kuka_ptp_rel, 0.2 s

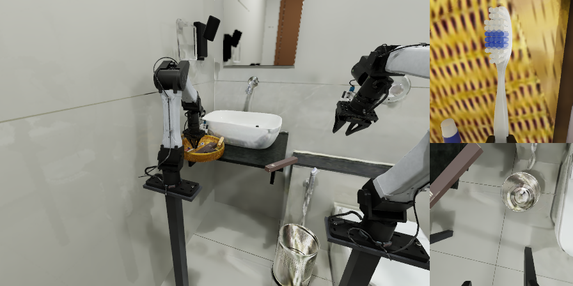R joints 14 63 70 -72 -7 8, 228 -230 225, 37 22 -90, 17 -97 -17, 39. L joints 12 100 60 -42 -2 20, 316 382 32, 13 6 -99, -13 -99 -8, 9. Camera -502 -73 429, 86 36 -38, 39 -92 0

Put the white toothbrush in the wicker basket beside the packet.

R: GRIP(39.9)
L: PTP_REL {A1 -0.13, A2 -0.11, A3 -0.09, A4 0.12, A5 0.01, A6 -0.18}
L: GRIP(6.6)
